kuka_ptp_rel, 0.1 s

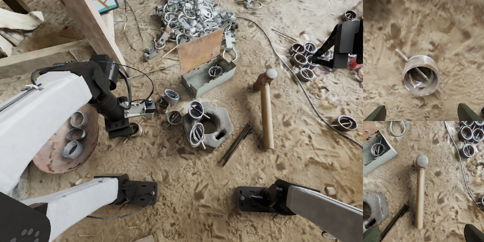R joints -12 77 98 -83 -6 -12, 280 -272 307, 49 1 -87, 2 -100 1, 92. L joints 3 79 53 -64 -1 74, 214 245 78, 0 2 -100, -95 -32 -1, 80. Camera 38 26 542, 38 6 -92, 5 -100 -4

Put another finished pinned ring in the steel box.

R: GRIP(92.2)
L: PTP_REL {A1 0.31, A2 0.17, A3 -0.93, A4 1.32, A5 0.12, A6 3.52}
L: GRIP(80.2)
